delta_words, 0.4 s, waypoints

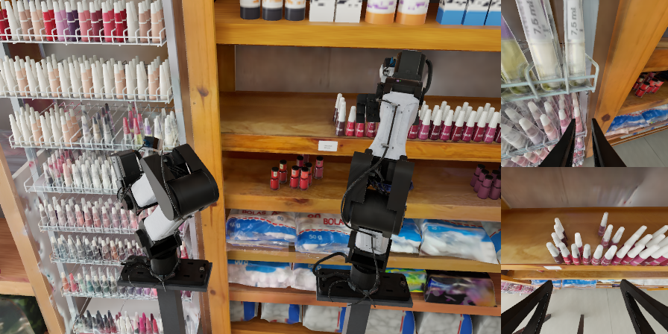R 321 430 947, 5 53 85, 100 2 -7, 95. L -228 614 979, 31 21 93, 95 -4 -31, 23. Camera 749, 0 53 85, 100 0 0

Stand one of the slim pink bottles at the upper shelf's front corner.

L left 12 down 23 away 9 tipaway 2 cw 1 tipleft 2 close 1
